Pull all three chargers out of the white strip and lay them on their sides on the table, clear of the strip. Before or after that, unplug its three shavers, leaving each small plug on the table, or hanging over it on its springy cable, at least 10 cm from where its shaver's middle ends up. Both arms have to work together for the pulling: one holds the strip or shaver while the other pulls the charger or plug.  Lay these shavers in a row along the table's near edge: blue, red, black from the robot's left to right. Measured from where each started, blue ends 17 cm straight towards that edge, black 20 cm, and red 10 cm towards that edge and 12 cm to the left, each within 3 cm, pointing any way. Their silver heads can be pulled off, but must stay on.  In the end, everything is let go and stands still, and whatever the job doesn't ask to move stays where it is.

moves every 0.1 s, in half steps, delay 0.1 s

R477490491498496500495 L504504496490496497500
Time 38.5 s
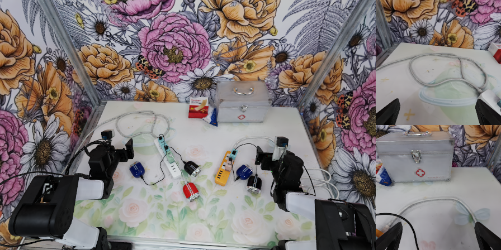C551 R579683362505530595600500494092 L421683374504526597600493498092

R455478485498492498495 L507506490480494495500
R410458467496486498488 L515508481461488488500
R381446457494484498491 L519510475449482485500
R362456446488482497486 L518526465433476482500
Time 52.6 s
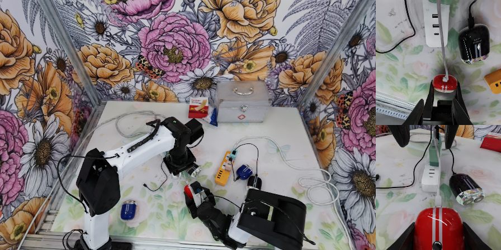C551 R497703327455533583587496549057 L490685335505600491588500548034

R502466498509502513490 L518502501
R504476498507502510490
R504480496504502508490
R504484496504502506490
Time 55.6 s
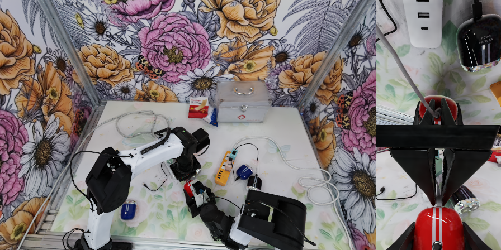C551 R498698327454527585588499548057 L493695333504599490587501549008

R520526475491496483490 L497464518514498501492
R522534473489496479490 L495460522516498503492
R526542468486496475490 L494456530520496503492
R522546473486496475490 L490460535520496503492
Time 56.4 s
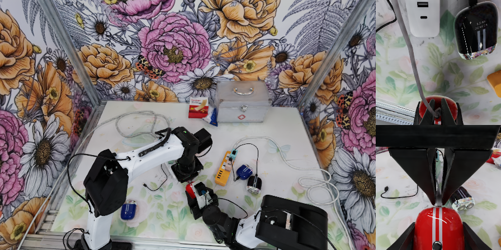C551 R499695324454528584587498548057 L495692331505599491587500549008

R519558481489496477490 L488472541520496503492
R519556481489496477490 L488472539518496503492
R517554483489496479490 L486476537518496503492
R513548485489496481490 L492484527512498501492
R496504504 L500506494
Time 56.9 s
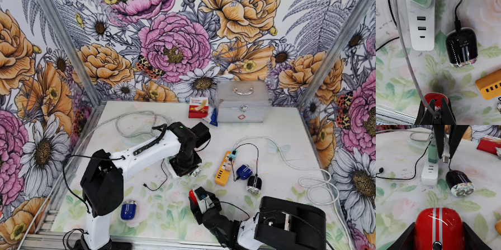C551 R504705320457540581585489551057 L492684339505600504586493551008

R485480511503502510490 L507528478488504505492
R487482511503502510490 L507532476486504505492
R489482509502502508490 L505532478486504505492
R491482509502502508490 L503528480488502503492
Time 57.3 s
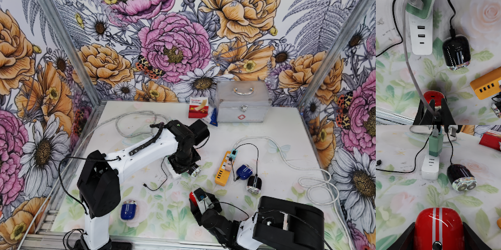C551 R503704320456540581585490551057 L493685339504600504586494551008

R492484506502502508490 L501520484490500503492
R494486506502502506490 L499510488494500500492
R498488504 L500504494
R498490502 L500500496
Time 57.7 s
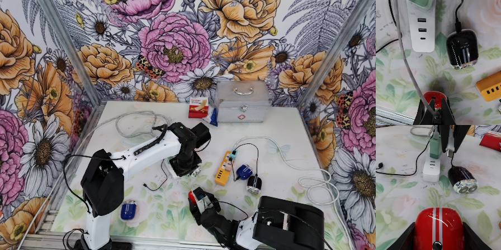C551 R502704321456539581585491551057 L493688337504600500586497550008

R498490502 L498500498
R498490502
R498490502
R498492502
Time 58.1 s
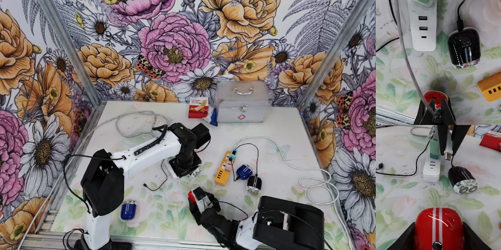C551 R502703321456539581585491551057 L493688336503600499586497550008

R500492502
R500496502
hold
hold
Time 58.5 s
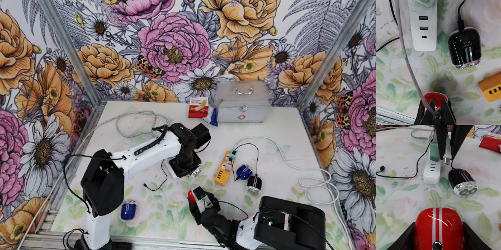C551 R501702321455538581586492551057 L493688336503600499586498551008

L500496502
L500496502
R483498483498498498490 L500496502
R462494466496496496490 L500496502
R424490442485488489490 L490518499508508504492
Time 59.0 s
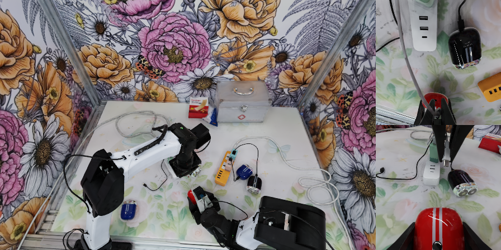C551 R499701320455537581586493551057 L493688336503600499586498551008

R395494424473482480490 L480540495517514509492
R394510434458474465490 L466566494527522514492
R407532448449468451490 L466570504539530516492
R423560455440462440490 L473562516543532511492
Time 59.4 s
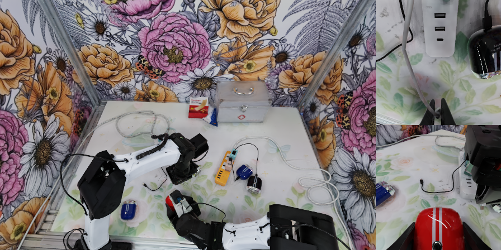C551 R475691311445546570578499562057 L485700331493600503590505544008

R431576450436456434490 L483552525545532507492
R463610454446464439490 L502524532536522500524
R497634454457472449490 L514502531526514496524
R530634458471480458490 L524488529518510493518
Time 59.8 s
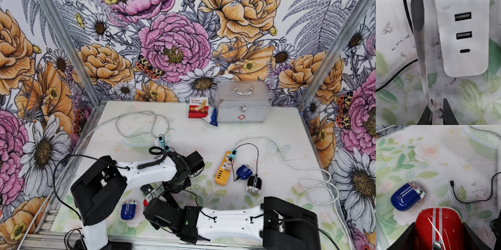C551 R461695308445568549568501574057 L481708332488598517594505534031

R530612470480486469490 L517486521512508493500
R523570483487490481490 L513466515510506495500
R521548487491494487490 L511444511508506496500
R519540489493494488490 L501404514506504496500
